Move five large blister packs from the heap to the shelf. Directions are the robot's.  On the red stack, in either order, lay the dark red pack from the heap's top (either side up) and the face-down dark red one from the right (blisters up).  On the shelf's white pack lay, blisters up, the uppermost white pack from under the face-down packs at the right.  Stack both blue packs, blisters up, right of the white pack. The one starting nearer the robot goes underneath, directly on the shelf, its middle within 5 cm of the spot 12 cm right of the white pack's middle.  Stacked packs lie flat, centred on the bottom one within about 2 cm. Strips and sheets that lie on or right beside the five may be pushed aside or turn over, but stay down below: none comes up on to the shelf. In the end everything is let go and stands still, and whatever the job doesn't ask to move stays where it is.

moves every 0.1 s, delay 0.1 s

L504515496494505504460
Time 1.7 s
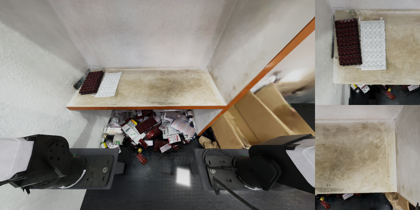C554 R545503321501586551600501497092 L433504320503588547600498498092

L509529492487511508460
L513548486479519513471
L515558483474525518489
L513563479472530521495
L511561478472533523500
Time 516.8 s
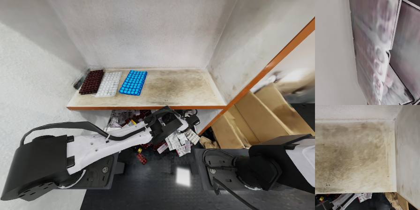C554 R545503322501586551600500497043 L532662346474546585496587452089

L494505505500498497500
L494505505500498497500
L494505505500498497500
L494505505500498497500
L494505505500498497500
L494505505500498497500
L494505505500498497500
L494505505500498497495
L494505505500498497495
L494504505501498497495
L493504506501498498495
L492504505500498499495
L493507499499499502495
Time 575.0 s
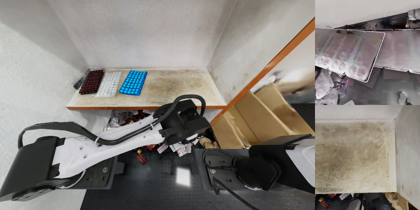C554 R545503322501586551600500497043 L530653325478551583593537503063

L483518503489521543491
L479522502489520544500
L476524502488520545500
L476524503489519545500
L476522504489519544500
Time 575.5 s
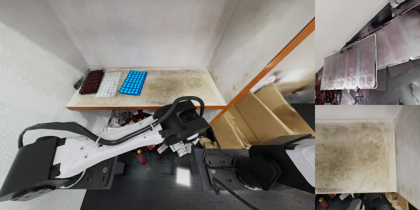C554 R545503322501586551600500497043 L531653326477549584564573475052

L477522504489518544500
L477521503489516540500
L477522502490514536500
L476521500493509526500
L476521499495505518500
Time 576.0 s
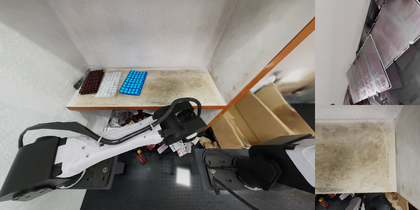C554 R545503322501586551600500497043 L531653328475547585523588458052

L477521498496502512500
L477521498497500508500
L477521498497499507500
L477522498497499506500
L480518498498499505500
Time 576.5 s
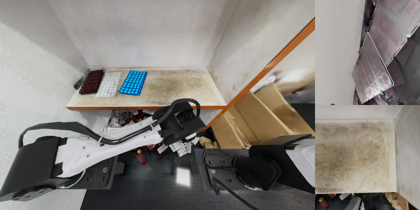C554 R545503322501586551600500497043 L529655328474546585514589456052

L488511499498500503500
L497504499
L500500500
hold
hold
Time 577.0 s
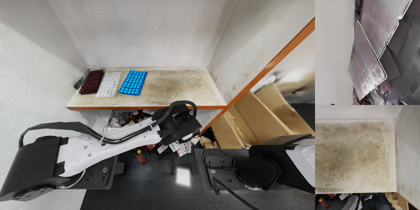C554 R545503322501586551600500497043 L525659328471546584510589455052

hold
hold
L502499500
L503499500
L503498501
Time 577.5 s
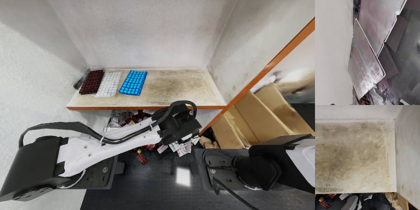C554 R545503322501586551600500497043 L524659327471547584510588454052

L503498501
L501500508500497498500
L499503515499494497500
L499506519499493495500
L496513516499493495500
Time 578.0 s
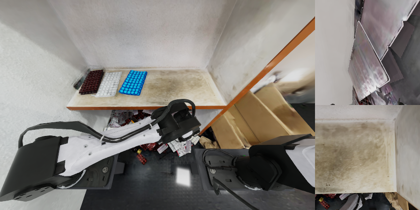C554 R545503322501586551600500497043 L525658331470548583513588454052

L491518507499495498500
L491520501499497499500
L493518499
L495513499
L495512500
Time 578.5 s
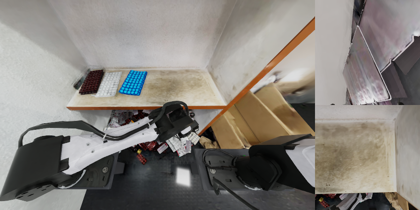C554 R545503322501586551600500497043 L525661335467549581518587454052

L495513500
L494515499
L493516498
L493513498
L494510498
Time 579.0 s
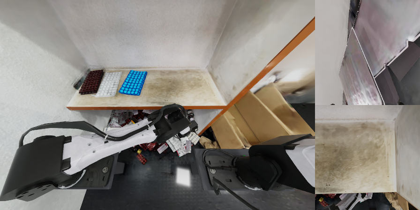C554 R545503322501586551600500497043 L524664335467549581519587455052

L495507498
L496506498
L495507498
L495507498
L495506498
L496504499
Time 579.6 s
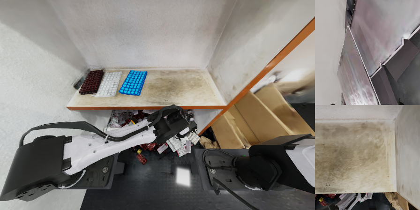C554 R545503322501586551600500497043 L524666335467549580519587454052

hold
hold
hold
hold
hold
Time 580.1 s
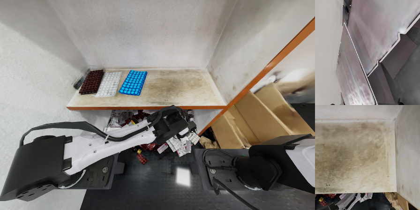C554 R545503322501586551600500497043 L523666335467549580519587454052

L500501500
L500502500
L500504500
L499504500
L499504500
L498505500
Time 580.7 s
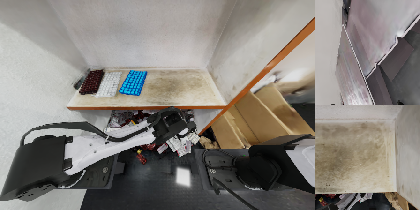C554 R545503322501586551600500497043 L523667335467549580519587454052

L498505499
L497505498
L496505498
L496505498
L496505497
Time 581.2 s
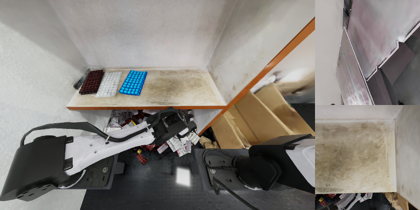C554 R545503322501586551600500497043 L524667336467549581519587455052

L495505497
L496505498
L496505498
L496505497
L496504498
L498504498
L497504498
L497504498
L497504498
L497504498
L497504498
L497503498
L498503498
L498503498
L499503499
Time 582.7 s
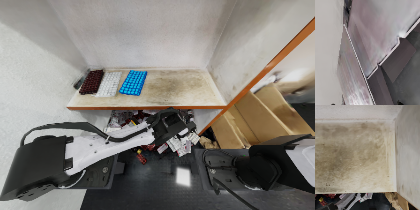C554 R545503322501586551600500497043 L523667335466548581518588456051

L499503499
L499503499
L499502499
L499502499
L499502499
L499502499
L499502499
L499502499
L499502499
L499501500
L498501502
L497500504500500500500
L496499505
L496499507500500500500
L495499509501500501500
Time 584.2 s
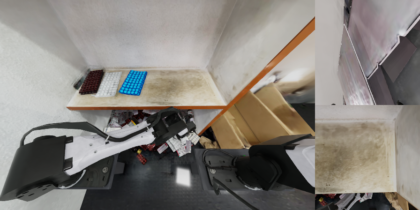C554 R545503322501586551600500497043 L523667336467547582517588456051

L495499509
L495499509502500501500
L496498508
L495498508503500501500
L494498508503499501500
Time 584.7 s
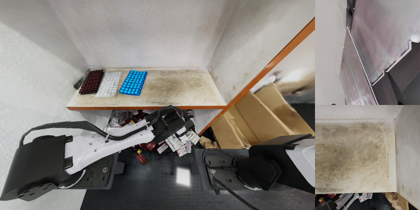C554 R545503322501586551600500497043 L522667338468546583516589457051

L493498508503499501500
L494498506503499501500
L495498503503499501500
L495498502503499501500
L495498501503498501500
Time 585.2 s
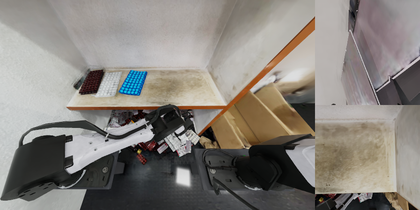C554 R545503322501586551600500497043 L521667340468545583515589457051

L495498501502498501500
L496498502503498500500
L496498502503498500500
L496498502503498500500
L496498502503498500500
L496498501503498500500
L496498501503498501500
L496498501503498501500
L497498502503498500500
L496498503503498500500
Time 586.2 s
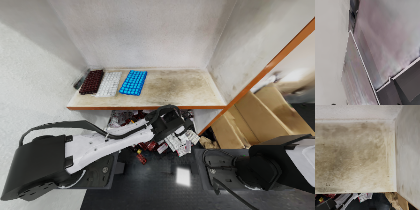C554 R545503322501586551600500497043 L521667340468545583515589458051

L495497505504498500500
L495497504504498500500
L494498504503498501500
L495498502503498501500
L495498502503498501500
L495498502503498500500
L496498502503498500500
L495498502503498501500
L495498502503498500500
L496498502503498500500
L495499502503498501500
L495498502503498501500
L496498502503499500500
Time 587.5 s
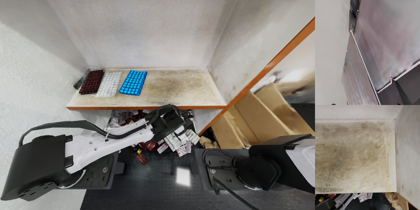C554 R545503322501586551600500497043 L521667341468545584515589458051

L496498502503499500500
L495498502
L495498501502498501500
L495498501502498501500
L495498502502498500460
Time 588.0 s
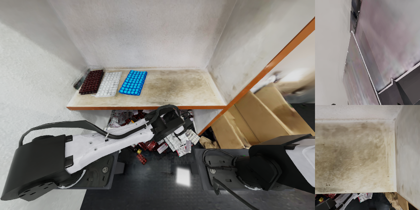C554 R545503322501586551600500497043 L521667341469544584514590458051

L495498502503498500460
L498492504505497500470
L502487505505497500488
L504489504504498498491
L508494504502499495492
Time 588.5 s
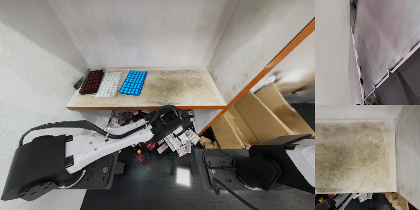C554 R545503322501586551600500497043 L518667341465541584511591460008

L509496503501500494493
L510496503500500494493
L510497503500500494493
L511497503499500494494
L511496502499500494494
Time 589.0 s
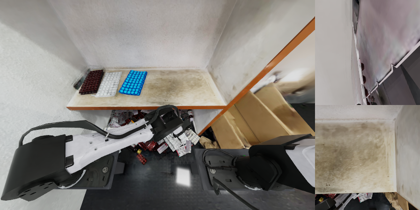C554 R545503322501586551600500497043 L517667341464540585510592461007

L512495502499500494494
L512495501499500494494
L513494500499500494494
L514494500499501494494
L515493500499501494494
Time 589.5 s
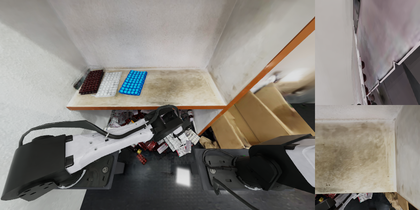C554 R545503322501586551600500497043 L516666340463539584510592462007

L515494500499501494494
L516494500499501494494
L516494500499501494494
L516494501499502494494
L515494502499501494494
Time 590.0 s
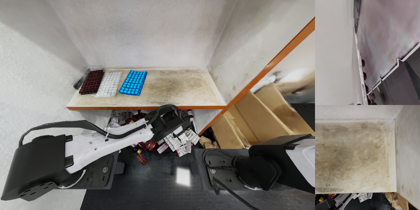C554 R545503322501586551600500497043 L516666340463539584511592462007

L513496501499502495494
L513496501499502496494
L511497501499502497494
L509499500499502498494
L507501499
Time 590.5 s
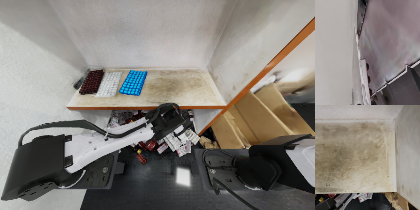C554 R545503322501586551600500497043 L518665341464541584514591462007

L505501499
L505502499
L504502499
L503502499
L502502499
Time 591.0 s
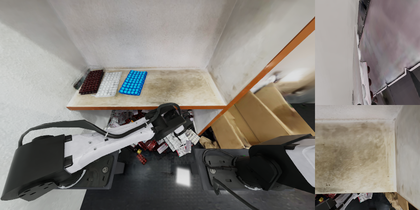C554 R545503322501586551600500497043 L519664341465541584513591462006

L502502500
L501502500
hold
L499503499
L499503499
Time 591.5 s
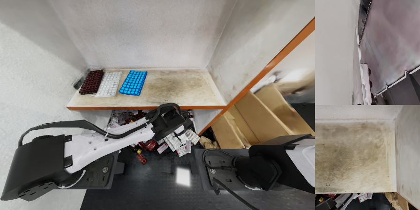C554 R545503322501586551600500497043 L520664341466541585514591461006

L499502499
L498503498
L497503498
L498498498503500501494
L498493498507500501494
L497489497510500502494
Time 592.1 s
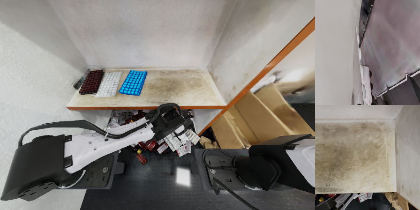C554 R545503322501586551600500497043 L521664341467540585516591463006

L492486495511499506494
L490481497513498507494
L490476498515497508495
L487474498515495509495
L485471498516494510495
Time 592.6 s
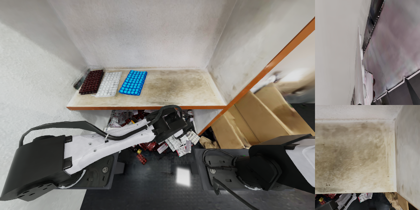C554 R545503322501586551600500497043 L523663340473535590519593469006

L480471497514493509495
L477472495511492509495
L477471496510490508496
L481471501511490506496
L480471502512490504496
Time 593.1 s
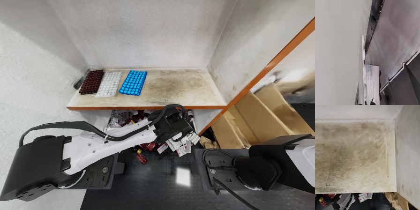C554 R545503322501586551600500497043 L522662337475533591516594470005

L478472501512490504496
L477472499512490504496
L479472500512490503496
L481473502512490503496
L483474504512490504496
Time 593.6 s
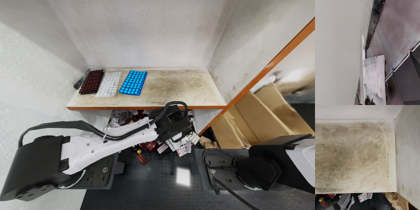C554 R545503322501586551600500497043 L520660335474534590517594470004

L483476505512491504496
L484476505512491504496
L484476505512491505496
L484477505511491505496
L485477505511492505496
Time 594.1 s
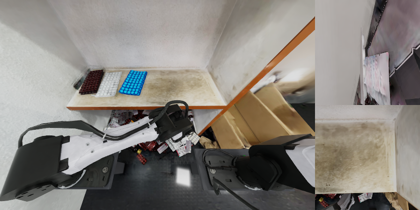C554 R545503322501586551600500497043 L519660335473534590518594470004

L487478505511493505496
L489479504511494505497
L491481504510494505497
L492483504509495505497
L493484504508495505497
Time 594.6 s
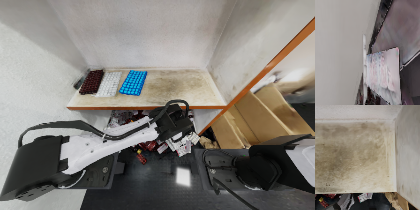C554 R545503322501586551600500497043 L518658334471531591518595473003

L495486504507496504497
L495487503506496504497
L496488503505497504497
L498489502505497503497
L500491502504498502497
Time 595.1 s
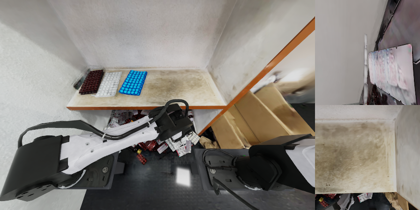C554 R545503322501586551600500497043 L516656335468527591517596477003

L501494502
L503496501
L503498501
L502500501
hold
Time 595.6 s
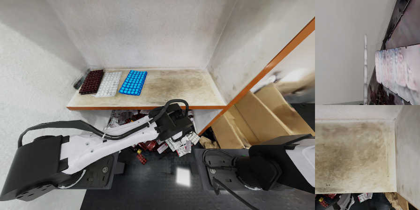C554 R545503322501586551600500497043 L516654335466523591515597481003

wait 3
L501503501498501499497
L501506503496501499497
L501508504495501498497
L502509505494500498497
L502511503494501497497
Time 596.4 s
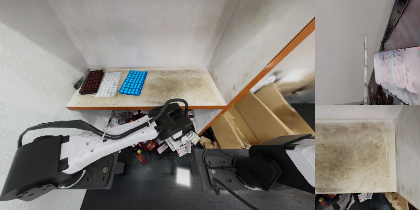C554 R545503322501586551600500497043 L516655336466525590515597478003

L502512502496501495497
L500511500497500496497
L499509500498500497497
L499510496498501498497
L499511493498502499497
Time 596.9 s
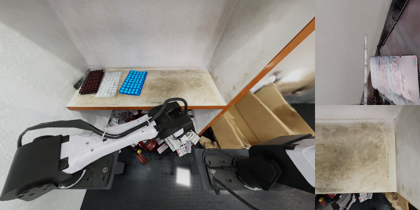C554 R545503322501586551600500497043 L518656338467529590517595476003

L501510491498502499497
L503510490498503499497
L505510489498503499497
L507510487498504499497
L508510486498504499497
L507511486498504500497
L507511487498504500497
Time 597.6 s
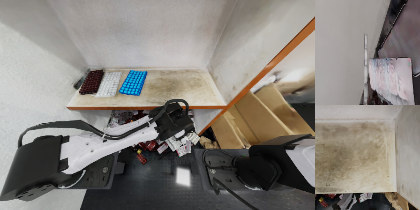C554 R545503322501586551600500497043 L521655337469529590517595475003

L506511486498504500497
L504513485498504501497
L503513485497504501497
L501513487498503501497
L500514486497503501497
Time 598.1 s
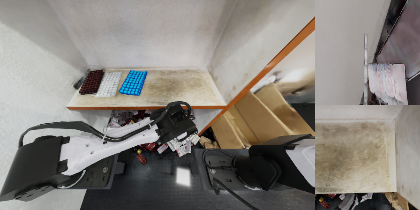C554 R545503322501586551600500497043 L525655335472529591517595475003

L501514486498503500497
L500514487498503500497
L498514489498503500497
L495515490498502501497
L494515490497502501497
